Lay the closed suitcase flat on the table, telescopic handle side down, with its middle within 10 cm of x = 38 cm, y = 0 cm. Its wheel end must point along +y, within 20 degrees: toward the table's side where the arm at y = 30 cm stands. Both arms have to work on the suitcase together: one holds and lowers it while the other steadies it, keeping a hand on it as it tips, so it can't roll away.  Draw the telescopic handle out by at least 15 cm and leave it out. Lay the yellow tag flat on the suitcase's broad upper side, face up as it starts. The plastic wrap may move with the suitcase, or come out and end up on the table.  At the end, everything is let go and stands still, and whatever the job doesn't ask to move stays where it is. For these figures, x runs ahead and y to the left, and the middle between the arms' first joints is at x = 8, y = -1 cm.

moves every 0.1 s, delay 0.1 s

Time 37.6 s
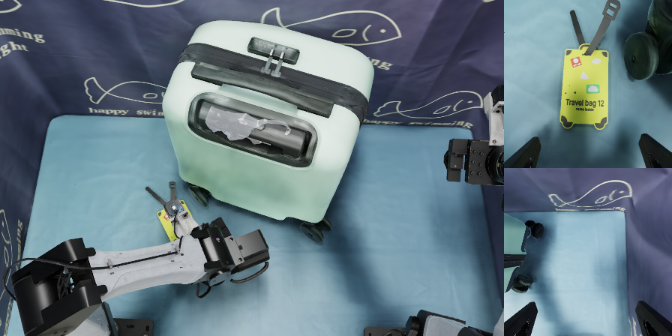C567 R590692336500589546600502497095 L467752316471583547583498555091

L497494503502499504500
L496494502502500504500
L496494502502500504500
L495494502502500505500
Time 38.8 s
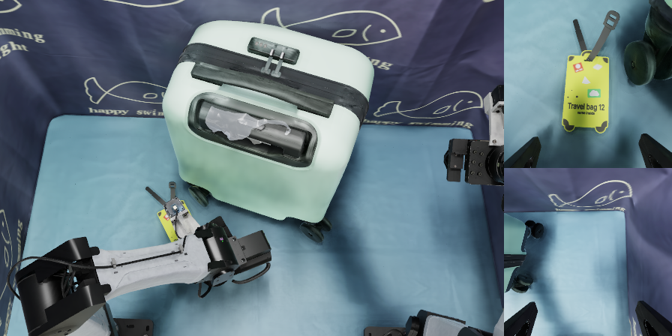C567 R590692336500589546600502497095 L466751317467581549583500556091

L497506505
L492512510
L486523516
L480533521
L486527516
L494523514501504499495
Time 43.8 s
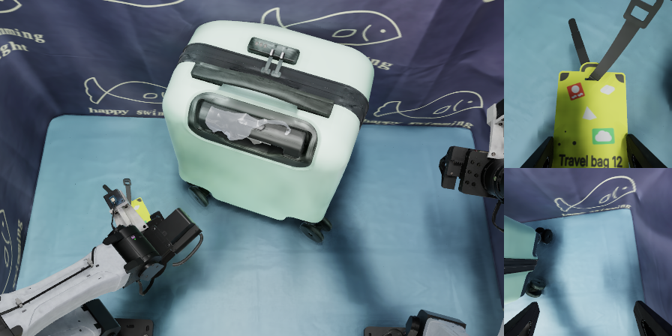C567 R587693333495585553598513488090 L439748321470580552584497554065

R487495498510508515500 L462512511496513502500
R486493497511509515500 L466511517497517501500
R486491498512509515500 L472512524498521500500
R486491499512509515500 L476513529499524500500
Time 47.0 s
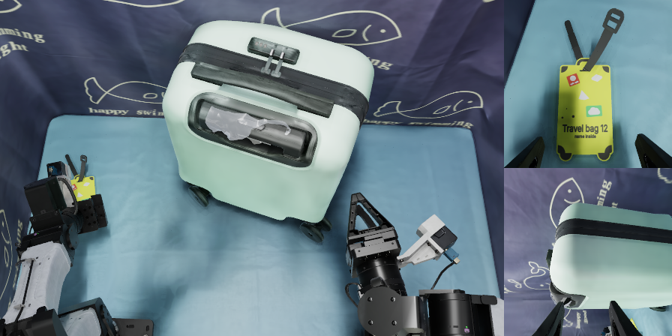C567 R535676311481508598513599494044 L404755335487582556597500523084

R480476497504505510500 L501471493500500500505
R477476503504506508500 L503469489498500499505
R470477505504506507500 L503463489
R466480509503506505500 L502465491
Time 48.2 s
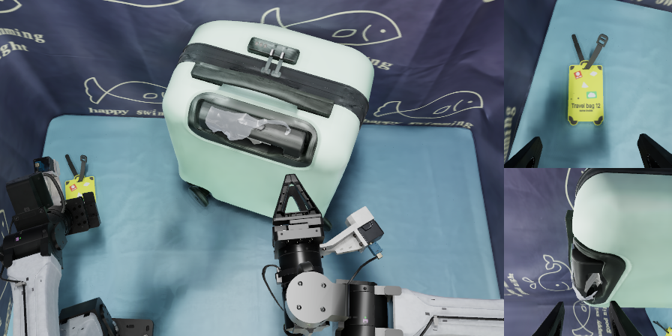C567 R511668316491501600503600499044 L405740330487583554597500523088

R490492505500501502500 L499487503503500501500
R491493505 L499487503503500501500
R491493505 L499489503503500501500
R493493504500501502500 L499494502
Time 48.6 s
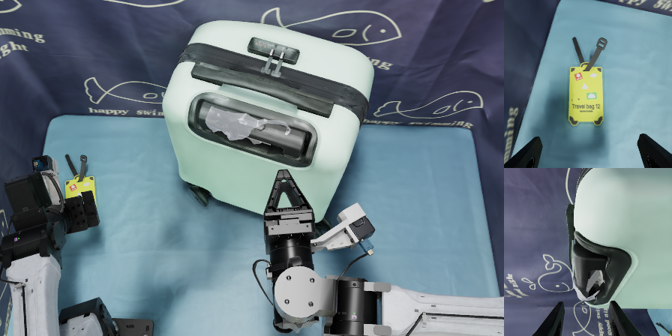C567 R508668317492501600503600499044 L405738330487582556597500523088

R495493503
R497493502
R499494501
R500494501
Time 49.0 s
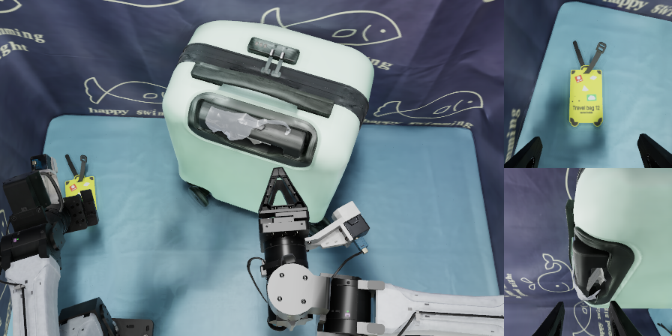C567 R507667318493501600502600499044 L405737331487581556597500523088

R500495501
R500497501
hold
hold
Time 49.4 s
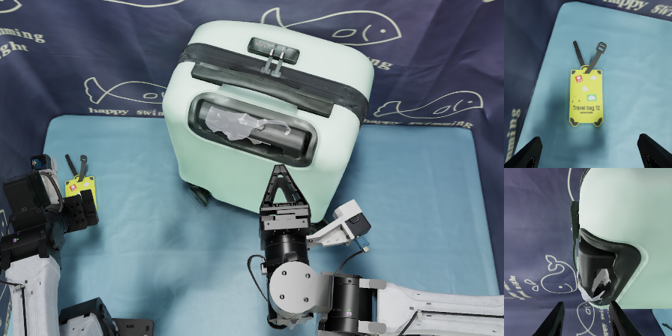C567 R507666318493501600500600499044 L405737331487581556597500523088

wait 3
R498501505500502499500
R497500509500505499500
R493500519500510499500
R492500523500513500500
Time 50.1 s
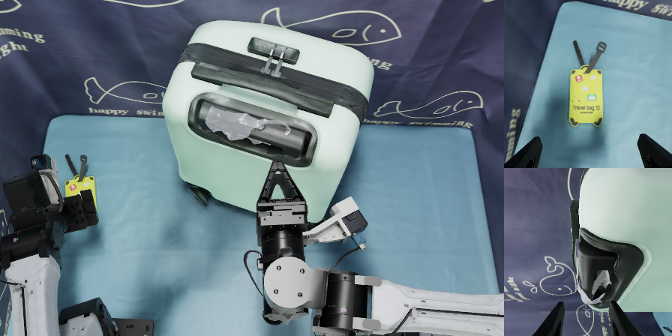C567 R506666320496501600501600499044 L405737331487582556597500523088

R496500519500511500500
R500500516501509501500
R504497514501507502500
R504496513501506502500
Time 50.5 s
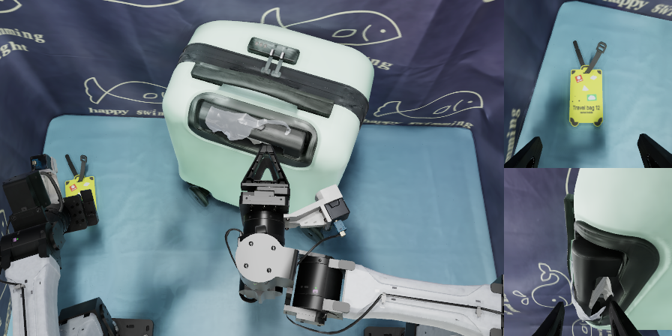C567 R503667327505501600502600499044 L405737331487582556597500523088

R503497512500504501500
R502498510
R502498509
R501501508
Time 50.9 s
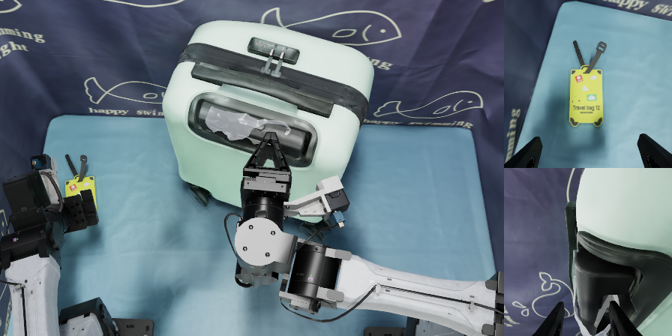C567 R505665331510500599500600499044 L405737331487582556597500523088

R499502507
R498502508
R498503506500499499480
R498504503500499500480
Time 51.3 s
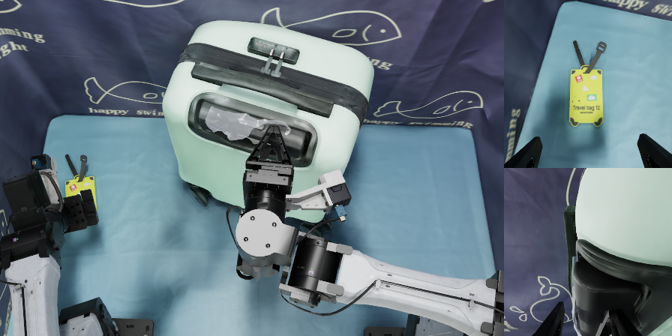C567 R505666333511501599501600499040 L405737331487582556597500523088

R498502501500499500465
R499500500501499502472
R499500500501499502473
R499500500501499502473
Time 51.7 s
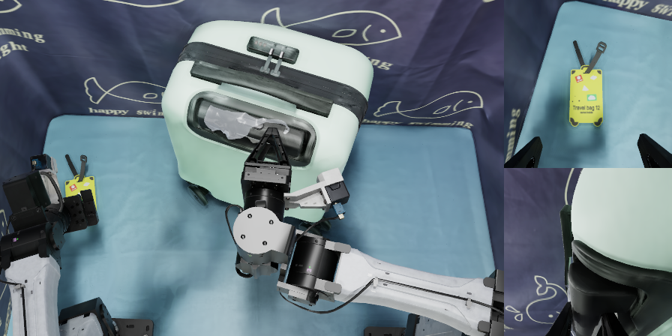C567 R505666334511501599503600499028 L405737331487582556597500523088

hold
hold
hold
hold
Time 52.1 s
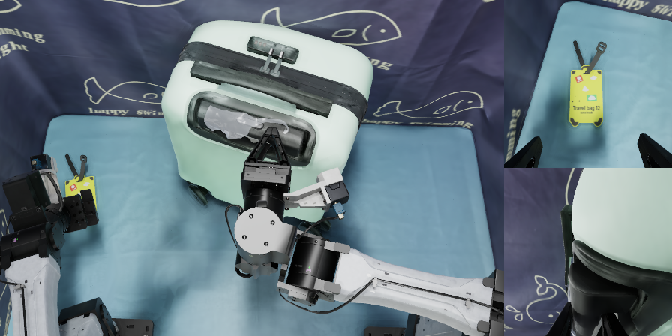C567 R505666334511501599503600499028 L405737331487582556597500523088

hold
hold
hold
R500500499 L500489504503500501505
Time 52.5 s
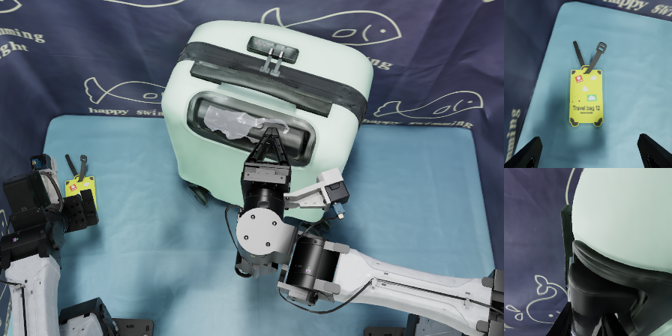C567 R505666334511500599503600499028 L405737331487582556597500523088

R500500497 L500479507506501502505
R503500496500496502490 L500468510508501503500
R505501494500494502490 L502463511510501504500
R508502493500491502490 L504460509510502504500
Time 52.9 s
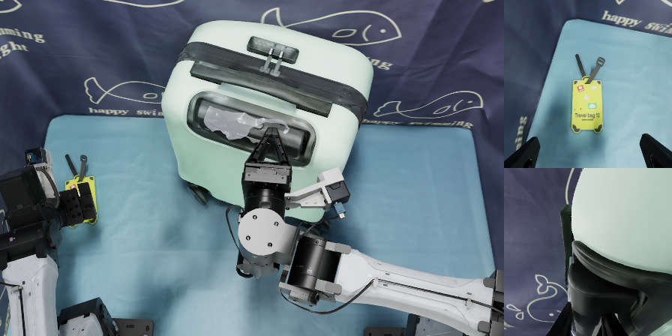C567 R505666334509500600503600500028 L404730334485577562597501523092

R509503492500489501490 L505461507510502504500
R510504493499487501490 L506459505510501504496
R509505493499485501490 L507459503510501504500
R503505494499488500490 L506473500506500502500
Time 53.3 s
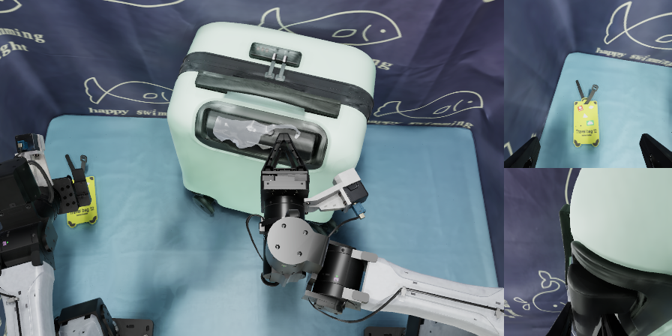C567 R510666332499500600502600500028 L405716337484567573598502520091

R502505495499486500490 L505473499506499502500
R502506495499483500490 L506472498506499502500
R501506496499485500490 L506476498505499502500
R502506495499482499490 L506470497507499502500
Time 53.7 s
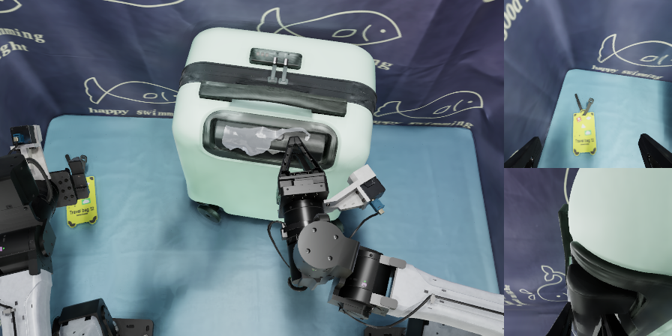C567 R513666330487499599501600501028 L407705339484560579598503518090

R501506495498481499490 L507467496507500502500
R499506495498483499490 L506475496505499501500
R498506495498480498490 L508471495507500501494
R498506496498477498490 L509470494507500501494
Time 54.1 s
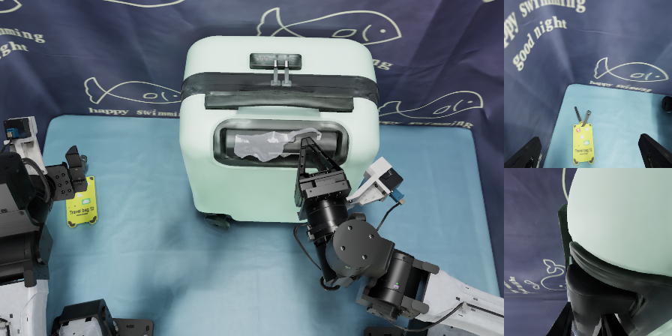C567 R517666330475499597500600501028 L410694339484552584599504517088

R496506495498479498490 L507477494505499501500
R495506494498476498490 L508471493507499501500
R496506495498474497490 L510470492508499500500
R492506493498477497490 L507478492506499500500
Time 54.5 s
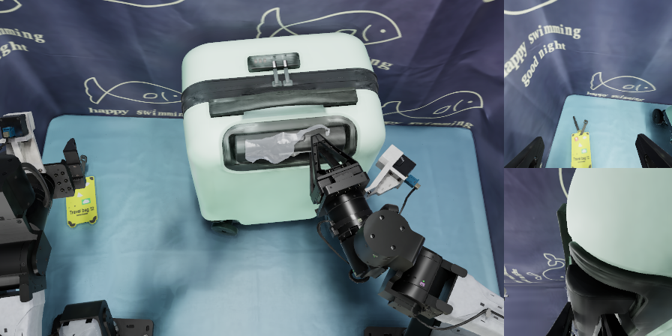C567 R521666332461499592499600501028 L413684338485544589599504515085

R491506492498474497490 L508475491506499499500
R491507494498472498490 L508474490506499499500
R490507496499466497490 L512470490507501499495
R490507496499464497490 L512468489508500498495
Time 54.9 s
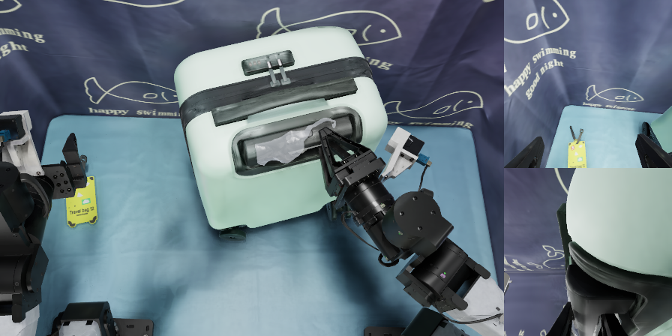C567 R524666335446499584499600501028 L417673335488535593599503512084

R486507496498462497490 L512471488507500498495
R483507496498461497490 L511473487507500497500
R480504496499459498490 L509477487506499497500
R479503497499459498490 L509480488505499496500
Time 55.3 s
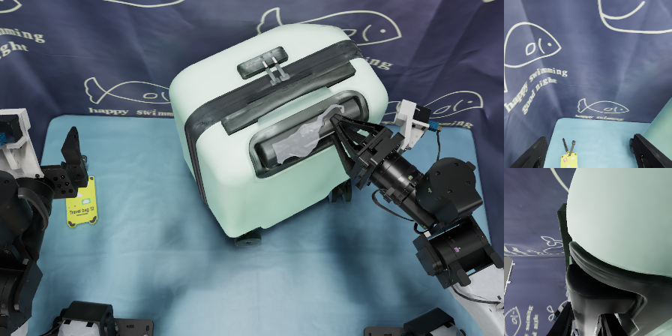C567 R527666340428498569499600501028 L422662332493526596600500507078

R478503496499459498490 L509483489503500496500
R478504494499459498490 L508485490503499495500
R479506493498461497490 L508489493501499496494
R481506492498462498490 L510493496500499496494
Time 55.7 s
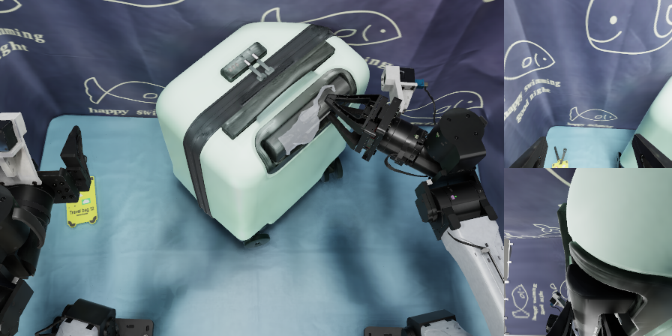C567 R525666348411498546498600500028 L427654328499519598600496502077

R482506493498464498490 L510496498499499496495
R484506495498467498490 L510498499498499496500
R484506496498469498490 L510500499498498497500
R483506497498472498490 L511501499498499497500
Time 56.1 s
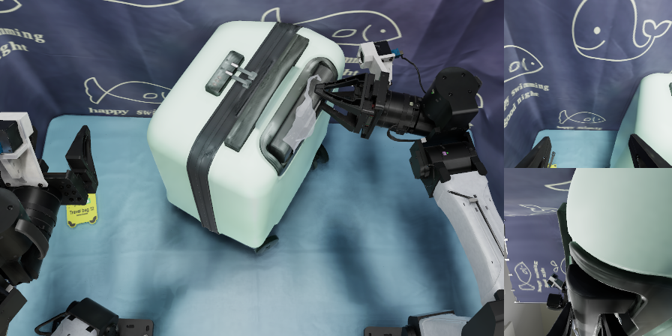C567 R520666352402499520499600500027 L433650327505518598600492497072

R479506497498474498490 L513504500497499498500
R476506498499476498490 L513505501497498499500
R470506497498479499490 L516505500497498500495
R466507496498481499490 L517507500497498501495
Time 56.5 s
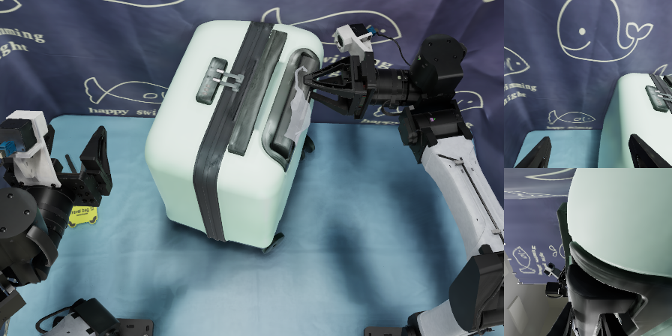C567 R516666356400499500499600500027 L440649326511518598599489491071

R463507494498485499490 L517507499497498501495
R461507495498487498490 L516508499498497502500
R460507496497492498490 L517508497499498502500
R460507498496496498490 L518508496499498503500
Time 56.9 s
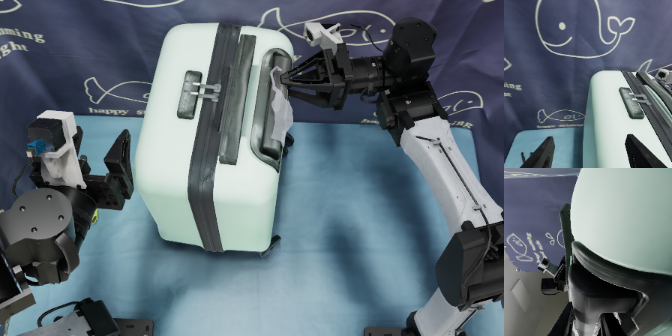C567 R506666355401499485499600502026 L448649325515520597599489487066

R462507501496500498490 L518508494500498504500
R462507505496502498490 L519508493500498505500
R464508509496504498490 L518508492501498505494
R466508512495506498490 L516507491502497505494
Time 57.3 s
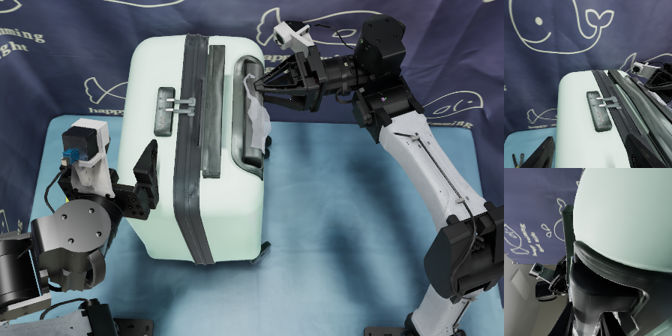C567 R497666352403499476499600503026 L458651323520521596598492482065

R474508514495507498490 L507505494502496503500
R477508515494508497490 L504504494502496503500
R479508517494509497490 L502504494502496503500
R480508517494509497490 L505504493503498503500
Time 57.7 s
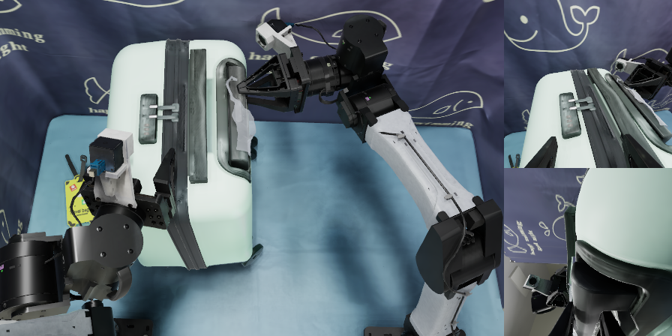C567 R491666351403499474498600504025 L463652321521521596598494480061

R482508517494509497490 L503504495502498504500
R484508517494510497490 L502505496502497504500
R486509517493510497490 L502505496502497504500
R486509517494510497490 L503505495502498504500
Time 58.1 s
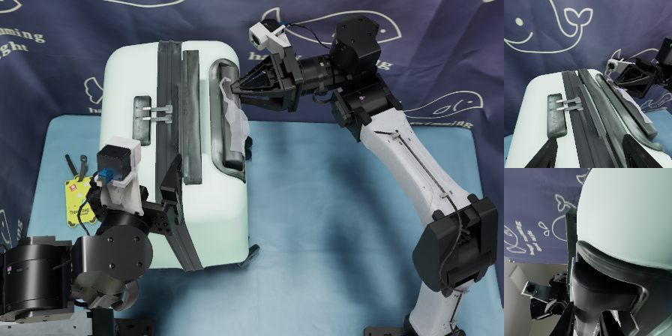C567 R489666351404499474498600504024 L466652319522519596598495479061

R487509518494510497490 L503505496502498504500
R486509518494510497490 L502505496502498504500
R486509518494510497490 L501505497502498504500
R486509518494510497490 L498505498502497503500
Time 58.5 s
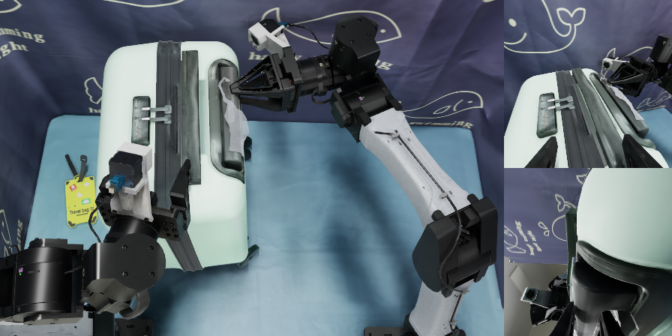C567 R489666351404499474498600504024 L469652317523519596597497478061

R486509518494510497490 L497505499502497503500
R487509518494510497490 L497505499501497503500
R489509518494510497490 L497505499501497503500
R493508519494510497490 L497505499501498503500
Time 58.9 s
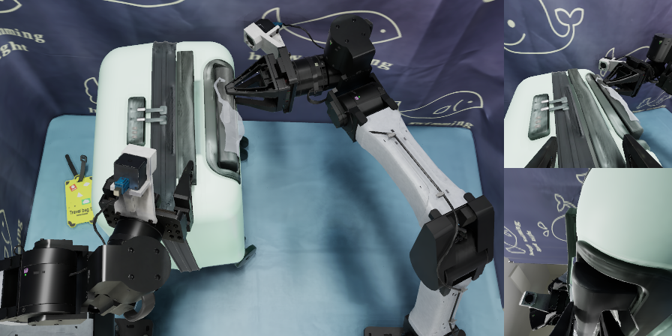C567 R487666351404499473498600504024 L469653317522518596598498478061

R496508519495510497490 L497505500501498503500
R498508517495509497490 L497505500501498503500
R499508515495508498490 L498504500
R500507513496507498490 L499502500
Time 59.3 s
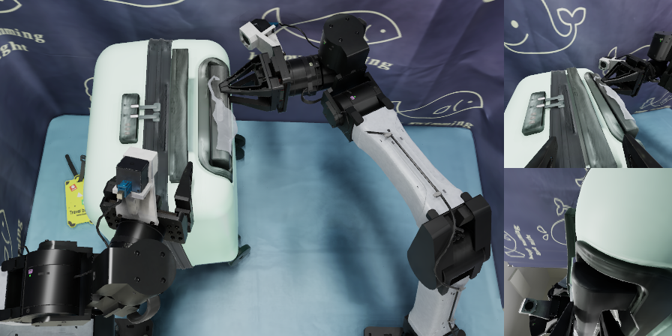C567 R485666352403499476499600503024 L469653317520518596598500480061

R501507511496505498490
R501507508496503498490
R502507505496502498490
R502507503496500498490
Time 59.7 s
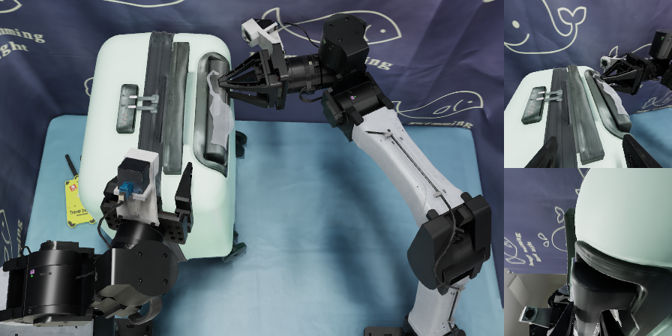C567 R484666354402499481499600503024 L469654317519518597598501481061

R502507502497499498490
R502507501497499498490
R502507501497499498490
R502507501497499499490
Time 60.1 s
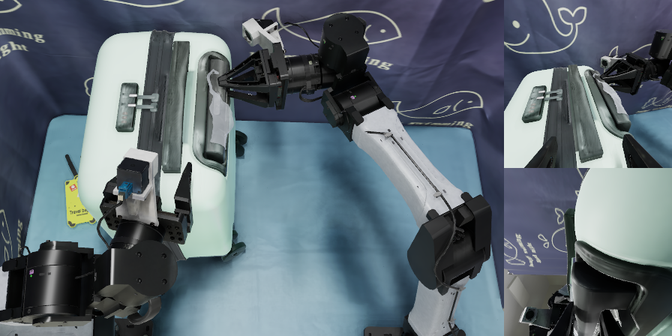C567 R484666354402500481499600503024 L469654317519517597598501481061

R502507501497499499490
R502507501497499499490
R501507500
R499507499
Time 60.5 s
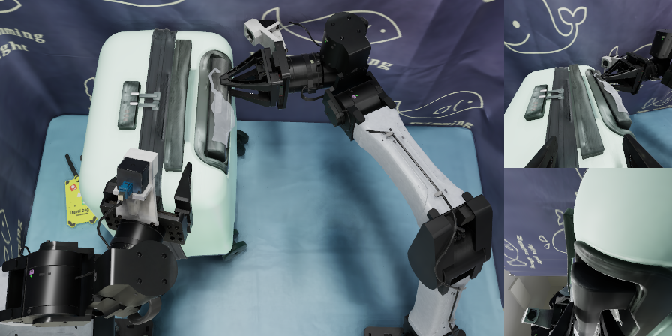C567 R485666355402499482499600501024 L469654317519517597598501481061

R498507498
R498506497
R498506497 L500502504500497500494
R498507498 L501505509500494500494
R498507497 L502510518500489500491
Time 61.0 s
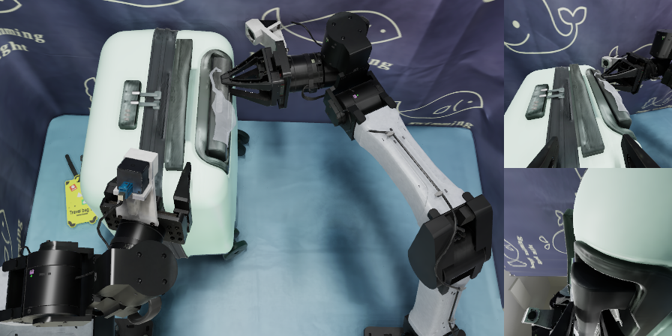C567 R485666355402499482499600501024 L469654317519518597598501481057

R498507497 L502514525500483499493
R498507497 L503514523500485498495
R498507497 L504514517500490498500
R498506497 L503511509501495497500
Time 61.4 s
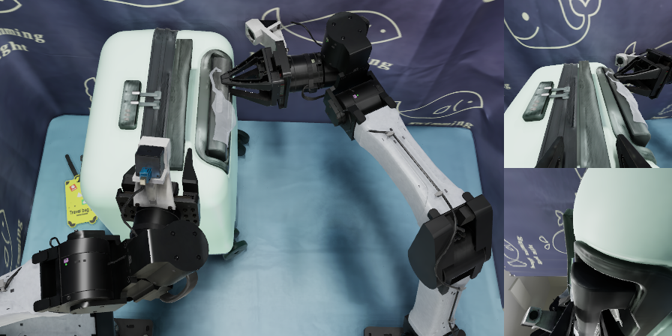C567 R485666355402499482499600501024 L470659324505519598600504494049

R498507497 L497503505502497495500
R498507496 L497504503500498498474
R498507496 L498505503499498501474
R497506496 L500506502499499502486
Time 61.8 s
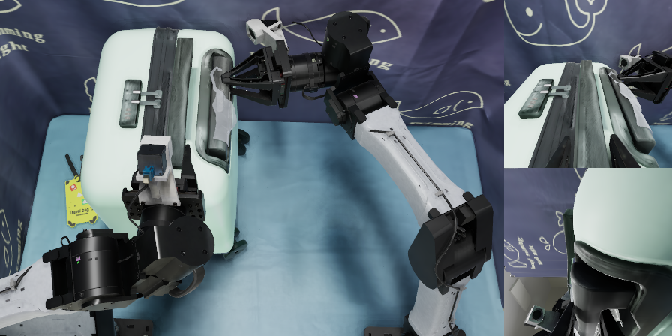C567 R485666355401499483499600501024 L470660325503517599600499497031

R497507496 L500506502
R498507496 L500506502
R498507496 L500506502
R498507496 L500505501499499502474
R498507496 L500505501499499502474
